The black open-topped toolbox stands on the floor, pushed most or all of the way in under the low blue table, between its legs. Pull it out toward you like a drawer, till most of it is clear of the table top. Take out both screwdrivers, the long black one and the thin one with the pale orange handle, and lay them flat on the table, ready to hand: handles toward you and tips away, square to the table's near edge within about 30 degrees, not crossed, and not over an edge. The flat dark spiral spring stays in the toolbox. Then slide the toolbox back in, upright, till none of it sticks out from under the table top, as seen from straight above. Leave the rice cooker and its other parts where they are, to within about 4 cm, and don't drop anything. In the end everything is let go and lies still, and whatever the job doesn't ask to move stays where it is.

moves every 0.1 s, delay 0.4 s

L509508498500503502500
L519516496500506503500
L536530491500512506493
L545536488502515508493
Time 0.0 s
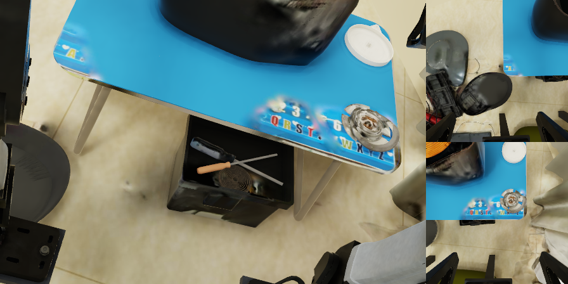C550 R619606382505590544599501487095 L485604397508589545599499483094

L551541488503516510491
L551542492505515511495
L551542496506514511492
L550543497506514511494
L550542498507513510492
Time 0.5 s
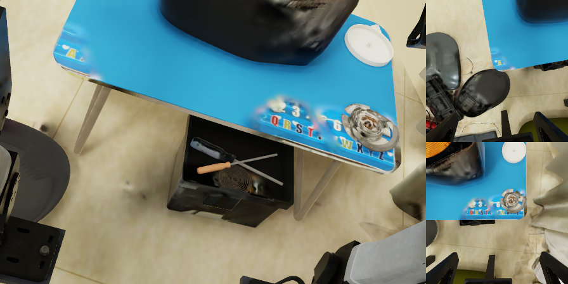C550 R619606382505590544599501487095 L499616392511591540594504465087

L552544499506513510495
L554546498505514510492
L555546498505514510494
L556545497506515509492
L556545497506515509495
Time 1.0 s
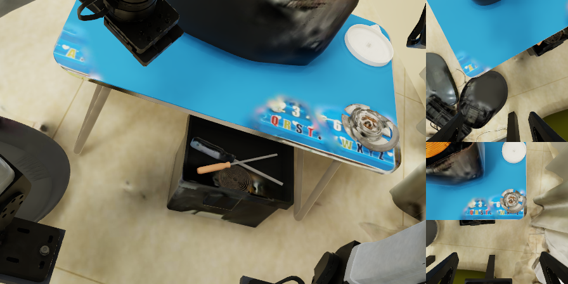C550 R619606382505590544599501487095 L522636385509592538577518438076

L556546496505516509492
L556548496505517509494
L557548499505519509492
L561546503505520508494
L560547507505521507492
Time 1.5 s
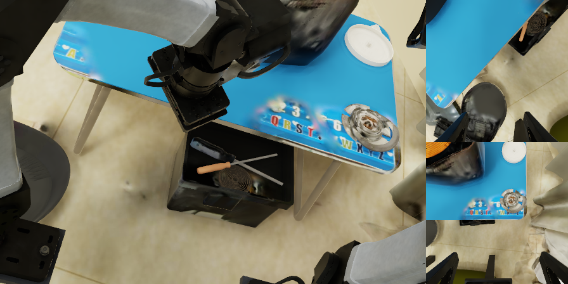C550 R619606382505590544599501487095 L546657379505593537554529421064

L557550508505522508494
L551553509504522509492
L548554511504522510495
L539548512503520509494
L531542512503518509500
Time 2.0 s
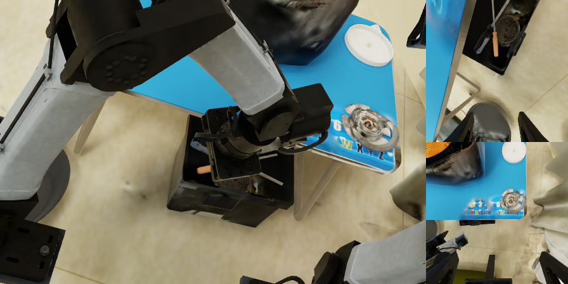C550 R619606382505590544599501487095 L567681376501593537527535410051

L521529509502514507500
L515521507502511506500
L507511504502507505500
L502506502502504504500
L498504500501502503500
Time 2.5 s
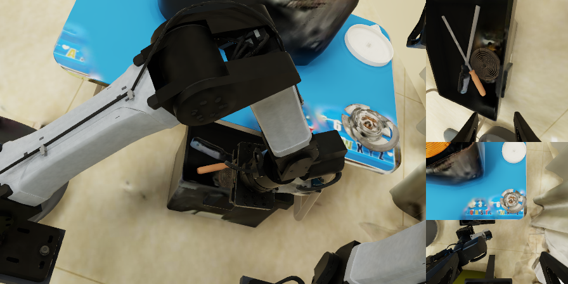C550 R619606382505590544599501487095 L584703379501592538501538408043

L497504500501501503500
L497504500501501503500
L496504499501501503500
L496504499500501503500
L497503499
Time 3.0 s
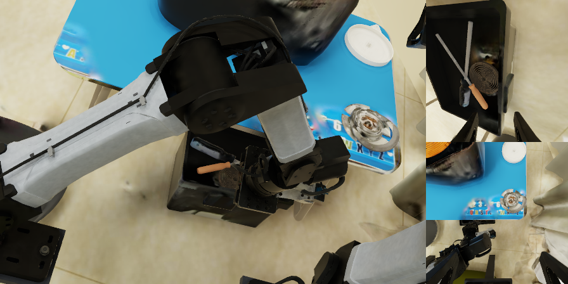C550 R619606382505590544599501487095 L587706381503592539494539408043

L497502499
hold
hold
hold
hold
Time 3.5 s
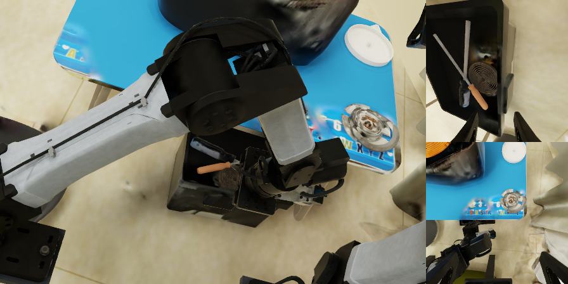C550 R619606382505590544599501487095 L587707381502592540492540409043

hold
hold
hold
L503511502
L505522503500499500500
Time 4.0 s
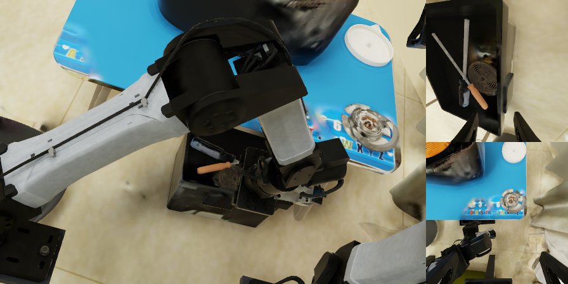C550 R619606382505590544599501487095 L586707381501592540492540409043

L505530506
L502532507
L502526509
L505519511501499497500
L506510511502499496500
L505504510501499497500
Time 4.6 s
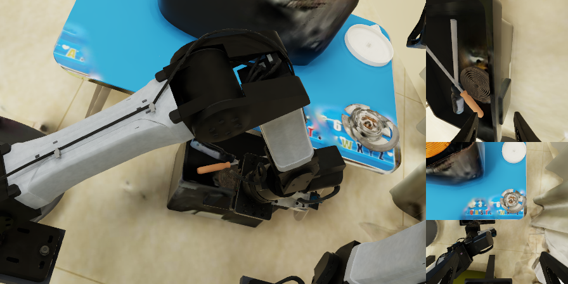C550 R619606382505590544599501487095 L587713381499592539491539408043

L503501508
L503501506
L500502505
L499503505
L499502504
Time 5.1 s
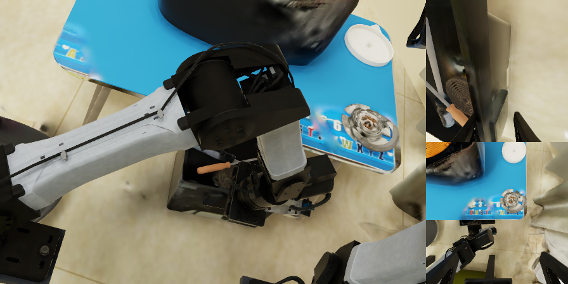C550 R619606382505590544599501487095 L587719382499592539491539408043

L499501503
hold
hold
hold
hold
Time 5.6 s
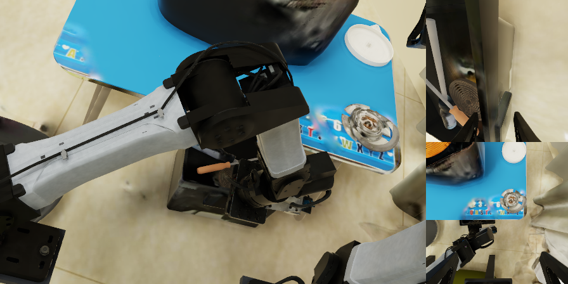C550 R619606382505590544599501487095 L588720383500592540492539408043

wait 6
L499501499500500500460
L499501499500500500460
L500499501501500500479
L500499502502500500479
L500499502502500500479
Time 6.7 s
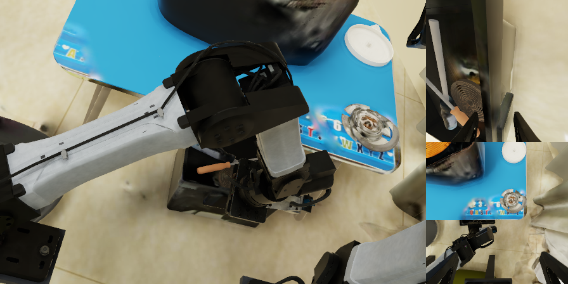C550 R619606382505590544599501487095 L588720383500592539492539408032

L499495498
L497490494
L494487487
L490484483
L489484476502499500490
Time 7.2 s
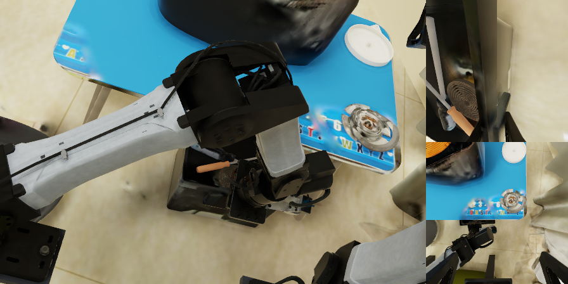C550 R619606382505590544599501487095 L588720383500592538492538408022

L487484470
L487484465503499500490
L487484462503500500490
L487484461502500500490
L488484461
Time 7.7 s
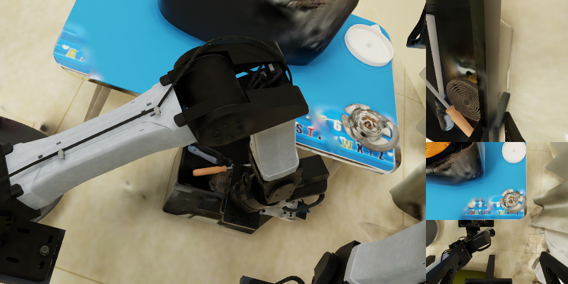C550 R619606382505590544599501487095 L585720378502593537490537408021

L489484462502500499490
L489484463
L489484463502499499490
L490484463501499499490
L495489475
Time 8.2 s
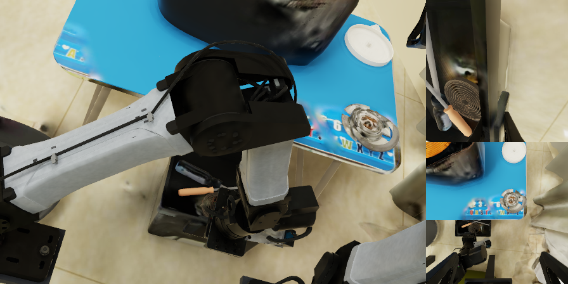C550 R619606382505590544599501487095 L577720364501594535487535407020

L499494486503498498490
L503494495503498497514
L504493498503498497512
L503493497503498498510
L505493498502499498500
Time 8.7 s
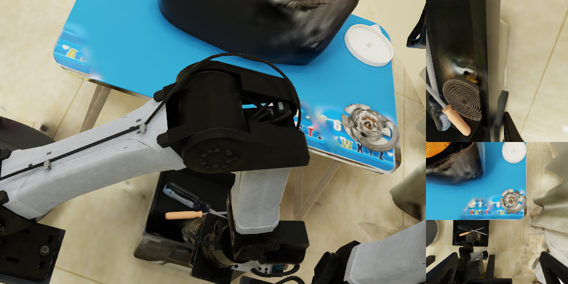C550 R619606382505590544599501487095 L572720351501595532485532407019

L505493500502498498500
L504493501502498498500
L504487498500496497500
L504481494497494496500
L501472493492489494500
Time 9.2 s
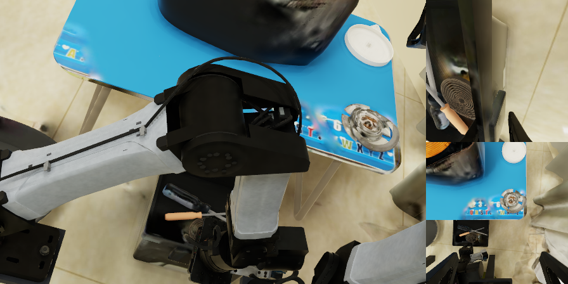C550 R619606382505590544599501487095 L572720350501594533485533407030

L497468491488486493500
L489473497484484492500
L483480505482482493500
L478488513482483494500
L481493514484485494500
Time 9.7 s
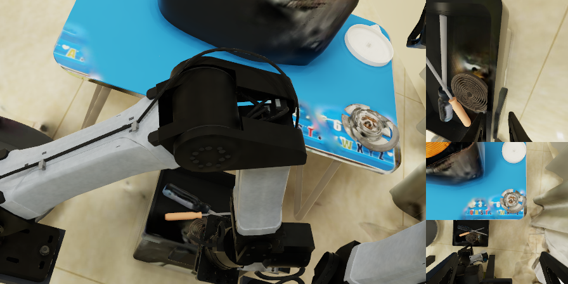C550 R619606382505590544599501487095 L573714349504595532494533406030

L486494509486489494500
L495495504489494494500
L499494502491495494500
L501494502492496494500
L500494504493496494500
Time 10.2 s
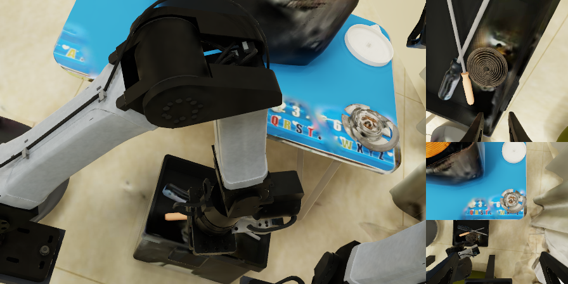C550 R619606382505590544599501487095 L566707355505598518517517403030

L500494505493496494500
L500495504494497495500
L501495503494497495500
L500495503494497495500
L501495502495498495500
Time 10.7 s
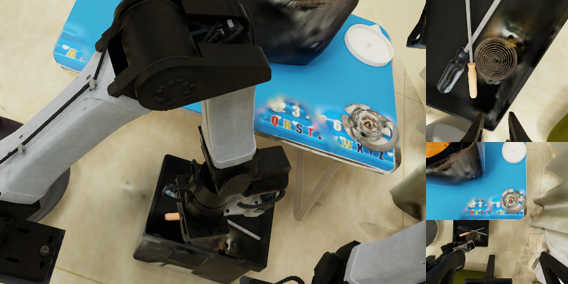C550 R619606382505590544599501487095 L563706357507599511525508404030

L502495501496499496500
L505495499497500496500
L505496498497501496500
L505496499497501496500
L505496499498501496500
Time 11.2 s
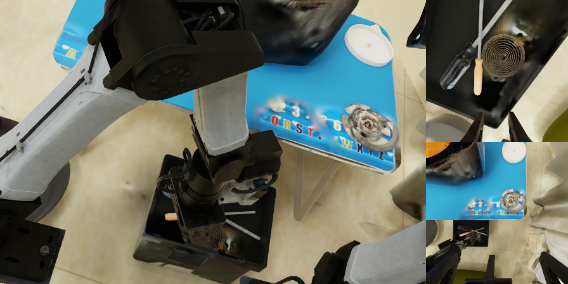C550 R619606382505590544599501487095 L561706360509599507530504405030

L504496499498501497500
L502498499
hold
hold
hold
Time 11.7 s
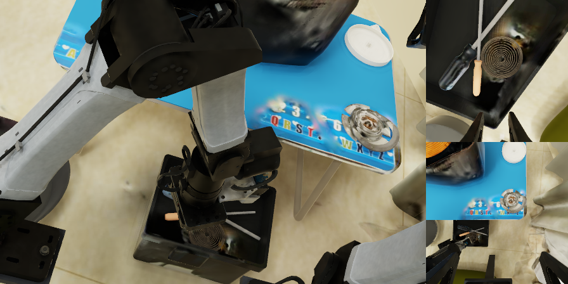C550 R619606382505590544599501487095 L562705359511599505531501405030

hold
hold
L498507509501504501500
L497513518501508500500
L497521523500511501500
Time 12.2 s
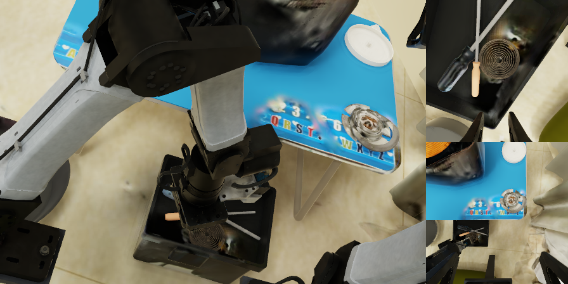C550 R619606382505590544599501487095 L562704359513599504530500405030

L497528524500513501500
L502531516500512501500
L505530510500509500500
L508527504500506500500
L508526502500503499500
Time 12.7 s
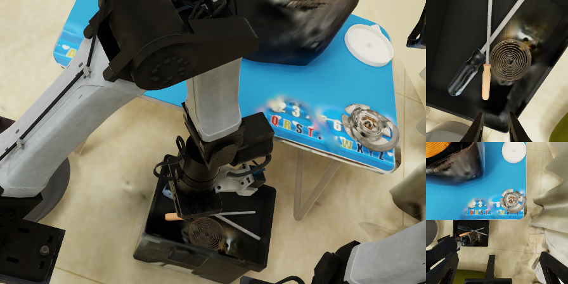C550 R619606382505590544599501487095 L561707365513599504525500403030

L507522502
L506520501
L505515501
L504511500
L502508499
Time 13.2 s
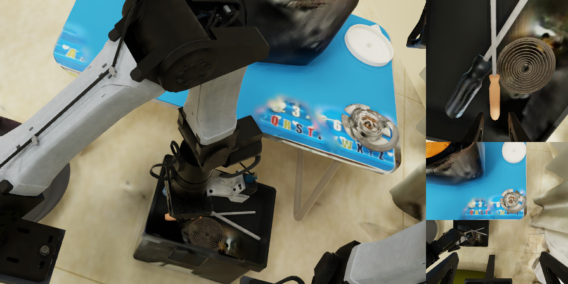C550 R619606382505590544599501487095 L561715368512599503517501401030

L501508499
L501508498
L501508498
L500507498
L499505498
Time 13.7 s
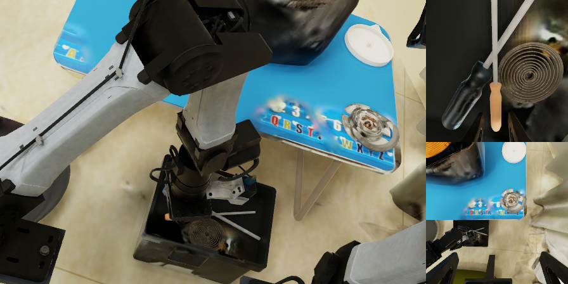C550 R619606382505590544599501487095 L562718369514599503517501401030

L500502498
hold
hold
hold
hold
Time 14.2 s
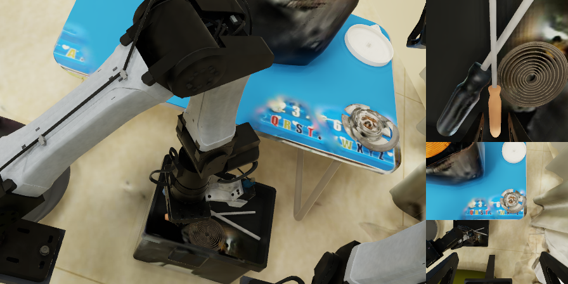C550 R619606382505590544599501487095 L562720368513599502516500401030

hold
L500502500
L500503500
L500502500500500500470
L500501500500500500470
L501500501500500500488
L501500501500500500489
L500500500500500500489
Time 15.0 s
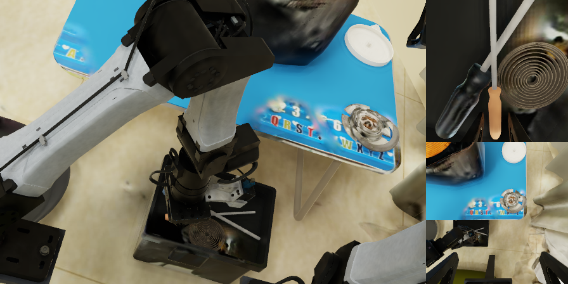C550 R619606382505590544599501487095 L562721368513599502516500401021

L497486499
L495472499
L489447498499495501490
L485425499499490500490
L479412499499483500490
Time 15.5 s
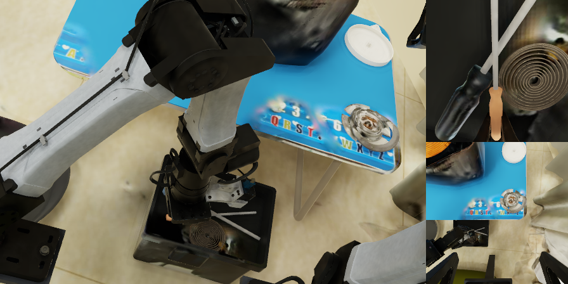C550 R619606382505590544599501487095 L563721369513599502516500401012

L471411498498477502490
L459418496495473506490
L451423496494471508490
L445434506493468509490
L443441517494466508490
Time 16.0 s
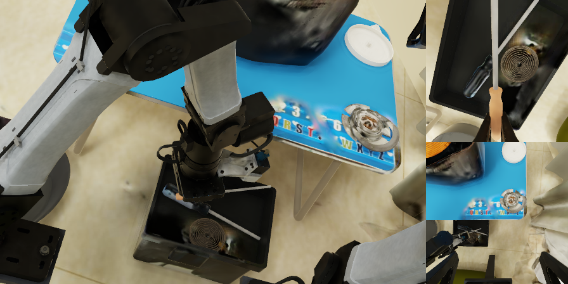C550 R619606382505590544599501487095 L562698369517598505524500403012

L439457528495464508490
L437470533495463508490
L435482539495464508490
L436486546496466506490
L439490553497467506490
